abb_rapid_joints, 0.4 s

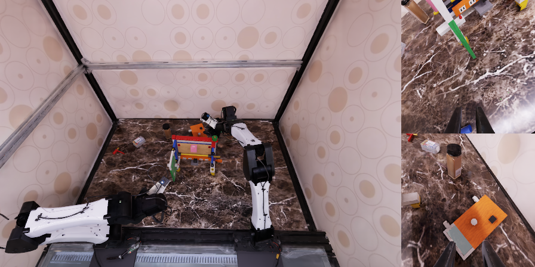R joints 12 127 106 -28 -38 -45, 530 -85 142, 38 71 -59, 91 -38 13, 31. L joints -76 57 43 -52 -38 -27, 155 126 151, 67 -14 -73, -51 -80 -31, 19. Camera -121 -72 885, 64 2 -77, 2 -100 -1
T_ROB_R: MoveAbsJ [12.4,127.3,105.9,-27.5,-37.8,-44.7], vmax, fine, tool0;
T_ROB_R: g_MoveTo 30.8;
T_ROB_L: MoveAbsJ [-75.6,57.4,42.7,-51.9,-37.9,-27.5], vmax, fine, tool0;
T_ROB_L: g_MoveTo 19.0;

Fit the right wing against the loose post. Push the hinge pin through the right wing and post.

T_ROB_R: MoveAbsJ [12.4,132.8,98.3,-10.2,-36.3,-41.5], vmax, fine, tool0;
T_ROB_R: g_MoveTo 30.4;
T_ROB_L: MoveAbsJ [-72.7,57.0,43.5,-57.9,-30.4,-14.9], vmax, fine, tool0;
